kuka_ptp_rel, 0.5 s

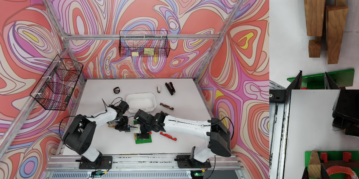R joints 64 93 66 -38 -12 -27, 140 52 124, -1 47 -88, 100 6 2, 15. L joints -31 91 51 -46 15 -107, 211 131 45, -7 -25 -97, 97 -26 0, 33. Camera -121 64 885, 64 0 -77, -1 -100 0

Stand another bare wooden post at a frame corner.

R: PTP_REL {A1 0.17, A2 -0.18, A3 -0.17, A4 0.11, A5 0.47, A6 0.00}
R: GRIP(0.0)
L: PTP_REL {A1 0.00, A2 0.00, A3 0.01, A4 -0.09, A5 0.00, A6 0.00}
L: GRIP(33.7)
